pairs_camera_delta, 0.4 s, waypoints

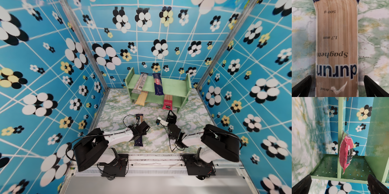R 200 150 730, 6 -69 72, 0 -72 -70, 92. L -60 287 767, 1 18 98, 100 -3 0, 86. Camera 794, -1 -64 -77

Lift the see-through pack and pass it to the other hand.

R: position x=+0 y=+2 z=+1 rotation rx=-0.2 ry=+0.3 rz=+0.0 grip=+1 | L: position x=-1 y=+0 z=+1 rotation rx=+0.5 ry=-0.7 rz=-0.1 grip=-1
